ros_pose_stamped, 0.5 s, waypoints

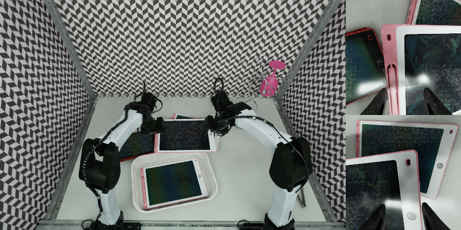R 410 -98 125, 31 24 -92, -6 -96 -27, 50. L 401 145 122, 24 -30 -92, -2 -95 30, 48. Camera -120 75 882, 63 0 -77, 1 -100 0
right_pose: {position: {x: 0.4104, y: -0.0981, z: 0.1250}, orientation: {x: -0.979, y: 0.051, z: -0.150, w: 0.129}}
right_gripper: {position: 0.0502}
left_pose: {position: {x: 0.4005, y: 0.1448, z: 0.1215}, orientation: {x: 0.981, y: 0.009, z: 0.121, w: 0.153}}
left_gripper: {position: 0.0483}

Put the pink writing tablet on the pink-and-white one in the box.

right_pose: {position: {x: 0.3550, y: -0.0513, z: 0.1463}, orientation: {x: -0.968, y: -0.023, z: -0.148, w: 0.200}}
right_gripper: {position: 0.0500}
left_pose: {position: {x: 0.3435, y: 0.1393, z: 0.1487}, orientation: {x: 0.967, y: 0.032, z: 0.155, w: 0.199}}
left_gripper: {position: 0.0471}
